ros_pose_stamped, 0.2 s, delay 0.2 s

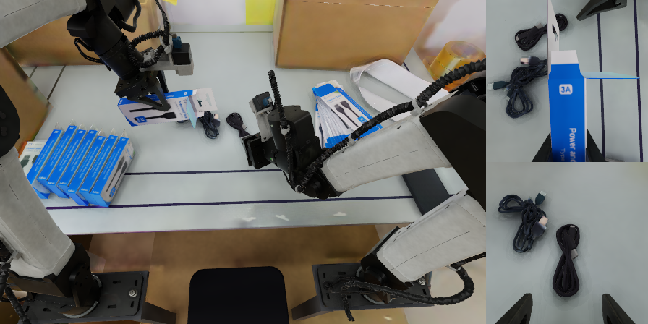R 322 -63 60, 77 36 -52, 43 -90 0, 62. L 341 131 157, -4 -44 -90, -100 1 4, 22. Camera -75 -8 554, 55 -4 -83, -4 -100 2
right_pose: {position: {x: 0.3220, y: -0.0630, z: 0.0598}, orientation: {x: -0.850, y: -0.190, z: -0.479, w: 0.106}}
right_gripper: {position: 0.0622}
left_pose: {position: {x: 0.3407, y: 0.1309, z: 0.1566}, orientation: {x: 0.689, y: -0.688, z: 0.146, w: 0.173}}
left_gripper: {position: 0.0219}

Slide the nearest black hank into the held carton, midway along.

right_pose: {position: {x: 0.3241, y: -0.0613, z: 0.0596}, orientation: {x: -0.850, y: -0.189, z: -0.480, w: 0.109}}
right_gripper: {position: 0.0621}
left_pose: {position: {x: 0.3405, y: 0.1351, z: 0.1546}, orientation: {x: 0.690, y: -0.691, z: 0.139, w: 0.167}}
left_gripper: {position: 0.0193}
